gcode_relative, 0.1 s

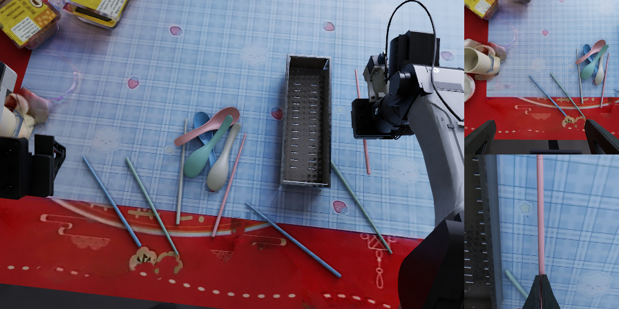R 450 -225 71, 16 4 -99, 12 -99 -2, 3. L 270 279 306, 47 1 -88, 0 -100 -2, 92. Camera 153 -3 754, 30 4 -95, 11 -99 -1

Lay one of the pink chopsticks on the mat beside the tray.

T1 G91 G1 X-5.6 Y3.6 Z-16.9 A0.0 B1.0 C0.6 S0.0
